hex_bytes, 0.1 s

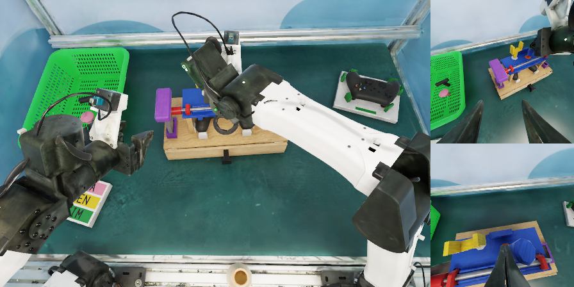R 12 498 425, 6 64 77, 99 3 -10, 0. L -182 455 274, 33 50 80, 93 0 -38, 59. Camera 708, -4 88 47, 100 5 0

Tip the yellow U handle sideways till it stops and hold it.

7F57B37E37FE8037F8FFF80080080080080080055C
